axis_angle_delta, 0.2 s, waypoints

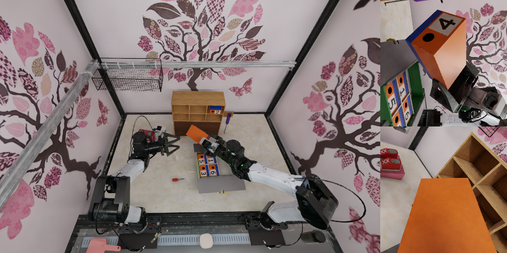R 338 -16 236, 75 64 -17, 59 -52 61, 64. L 322 125 235, 25 -97 -5, -9 -7 99, 93. Camera -112 77 890, 64 -2 -77, -2 -100 1

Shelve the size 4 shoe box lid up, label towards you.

right position: -3.7 -0.3 2.8; rotation: -0.21 -0.63 0.74 24.2; gripper: 6.0
left position: -5.9 -1.3 2.3; rotation: -0.21 0.39 -0.90 14.8; gripper: 9.4
